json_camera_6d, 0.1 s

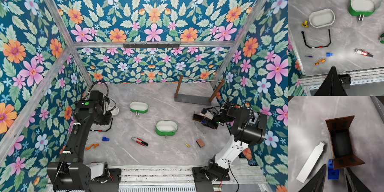R 450 193 956, -42 34 84, 52 -67 53, 43. L -224 148 761, 5 41 91, 99 12 -11, 0. Camera 888, -1 -63 -78
{"right": {"position": [0.450, 0.193, 0.956], "rotation": [-0.744, -0.660, -0.106, 0.522, -0.672, 0.525], "gripper": 0.043}, "left": {"position": [-0.224, 0.148, 0.761], "rotation": [0.149, -0.904, 0.400, 0.988, 0.116, -0.106], "gripper": 0.000}}

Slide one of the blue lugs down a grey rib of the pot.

{"right": {"position": [0.446, 0.198, 0.958], "rotation": [-0.740, -0.664, -0.102, 0.525, -0.667, 0.529], "gripper": 0.042}, "left": {"position": [-0.224, 0.148, 0.761], "rotation": [0.149, -0.905, 0.399, 0.988, 0.116, -0.106], "gripper": 0.000}}
